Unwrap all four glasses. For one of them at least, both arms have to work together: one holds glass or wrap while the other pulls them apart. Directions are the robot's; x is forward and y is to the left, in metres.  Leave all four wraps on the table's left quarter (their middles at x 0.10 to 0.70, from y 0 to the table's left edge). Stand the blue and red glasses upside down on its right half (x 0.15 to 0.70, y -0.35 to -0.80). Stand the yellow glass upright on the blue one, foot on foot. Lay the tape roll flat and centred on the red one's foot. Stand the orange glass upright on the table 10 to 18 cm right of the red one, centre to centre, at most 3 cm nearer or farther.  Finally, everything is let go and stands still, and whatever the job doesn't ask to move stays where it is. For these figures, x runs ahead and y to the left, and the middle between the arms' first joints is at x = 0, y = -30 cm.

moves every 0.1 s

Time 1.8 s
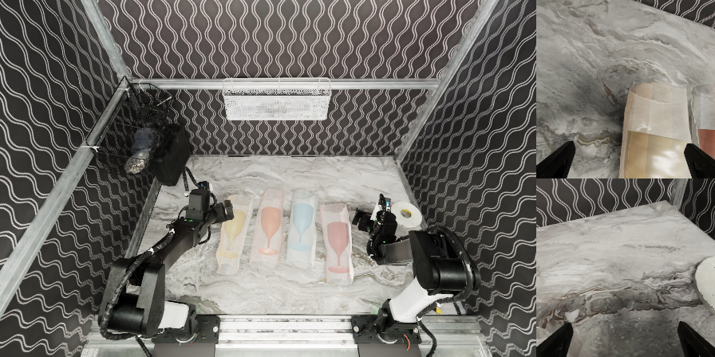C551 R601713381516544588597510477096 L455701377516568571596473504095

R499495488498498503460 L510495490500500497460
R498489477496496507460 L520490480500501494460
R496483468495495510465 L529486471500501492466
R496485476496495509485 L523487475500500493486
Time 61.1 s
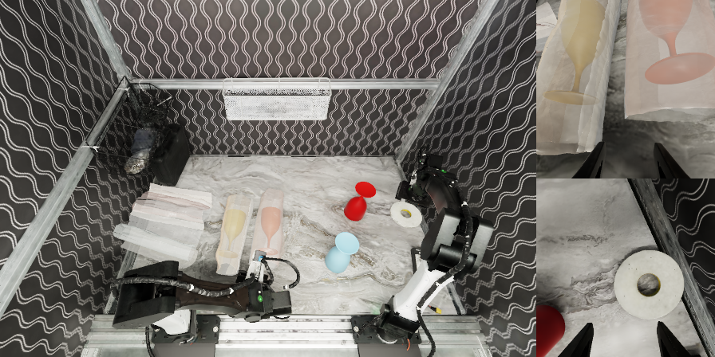C551 R633702386515593534591500458059 L487712323490565575596527490042

R507537512 L505522517
R506529512 L505518516
R506529510 L505513517
R506526509503500499500 L504508517
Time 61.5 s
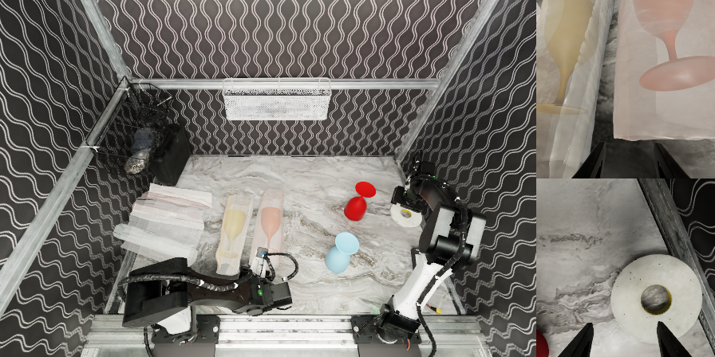C551 R634713389515593533591500458059 L488716327490565575596527489042

R505522508503500499500 L502506516
R504521506 L500506516
R504518504 L500506516
R503516503 L499506516
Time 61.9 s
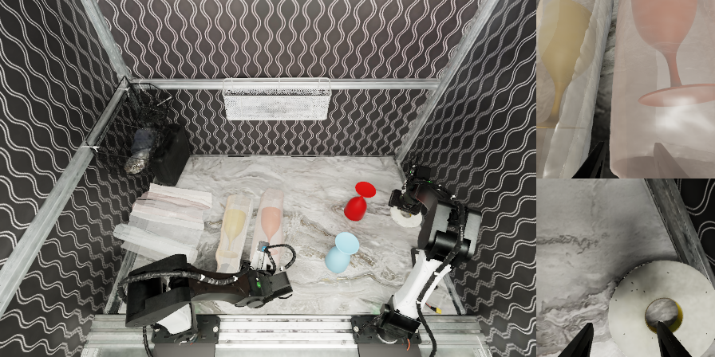C551 R634719390516593534591500458059 L489716332491565575596527489042

R503511501 L499506511
R503510500 L499505506
R502509500 L498505503
R502511499 L497505503
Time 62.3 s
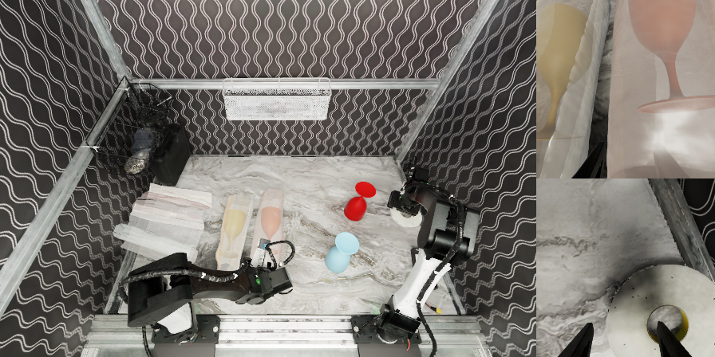C551 R635722391516592536591500458059 L489716334491565575595527488042

R502513498 L497505503
R502514498 L496505502
R502511498 L496505502
R502507498 L496505502
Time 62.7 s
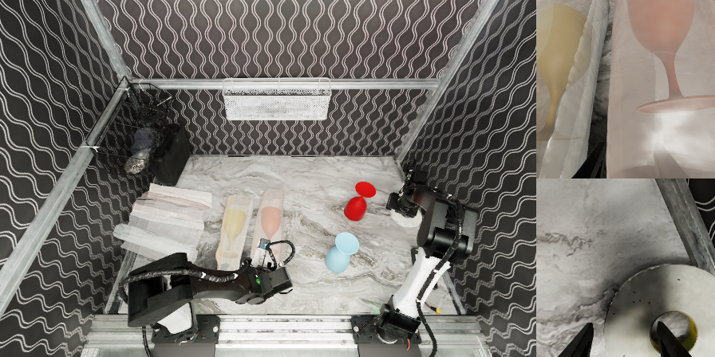C551 R635725391516592535591500458059 L490716334491565575595527487042

R502504498 L496505502
R502503498 L496505502
R501503498 L496505502
R501503497 L496504502
